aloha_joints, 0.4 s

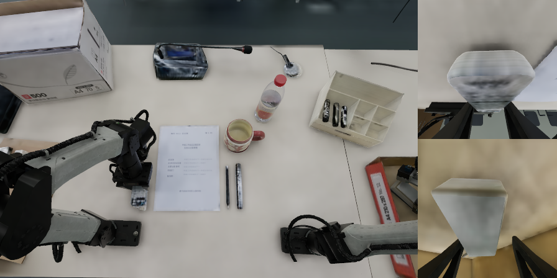R joints -65 111 72 -46 11 -109, 126 -653 30, -14 -17 -98, 70 -72 3, 77. L joints -21 94 45 -63 9 -22, 137 230 25, -39 -1 -92, 4 -100 0, 47. Camera 54 2 728, 34 2 -94, 4 -100 0
[-0.368, 1.637, 0.789, -1.095, 0.150, -0.376, 0.50, -1.129, 1.929, 1.250, -0.796, 0.198, -1.907, 0.82]

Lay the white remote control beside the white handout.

[-0.368, 1.637, 0.789, -1.095, 0.150, -0.376, 0.03, -1.130, 1.932, 1.218, -0.791, 0.197, -1.899, 0.83]
